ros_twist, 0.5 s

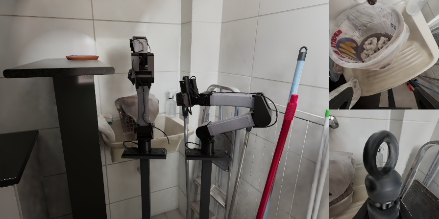R 207 -45 230, 99 8 -13, 9 -99 5, 31. L 279 196 300, 45 0 -89, 0 -100 0, 92. Camera -948 10 476, 96 4 -26, 5 -100 0

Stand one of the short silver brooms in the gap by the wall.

right_twist: {linear: {x: 0.023, y: -0.028, z: 0.005}, angular: {x: 0.03, y: -0.05, z: -0.09}}
right_gripper: {position: 0.000}
left_twist: {linear: {x: 0.000, y: 0.000, z: 0.000}, angular: {x: 0.00, y: 0.00, z: 0.00}}
left_gripper: {position: 0.092}
